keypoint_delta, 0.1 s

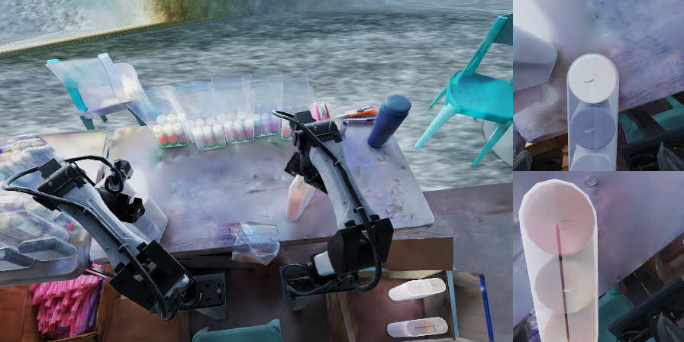R 138 722 404, 12 99 9, 82 -4 -57, 91. L -375 698 315, 8 95 30, 97 0 -23, 91. Camera 941, -2 85 52, 100 3 0

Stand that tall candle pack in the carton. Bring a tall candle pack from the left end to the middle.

R491489503504492525510498517 L495509498509497499502501506
